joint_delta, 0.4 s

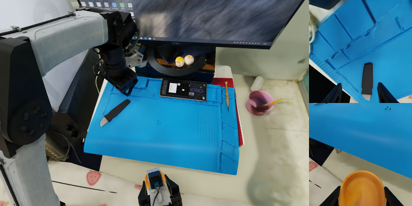R joints 92 110 26 19 55 61, 127 23 -30, 81 28 -52, 31 -95 -2, 63. L joints -16 120 98 -67 -3 25, 394 146 68, 4 5 -100, -65 -76 -6, 55. Camera 39 -3 542, 53 7 -84, 6 -100 -4

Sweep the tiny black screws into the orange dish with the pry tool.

R502570496588535508459 L494525480471500492499
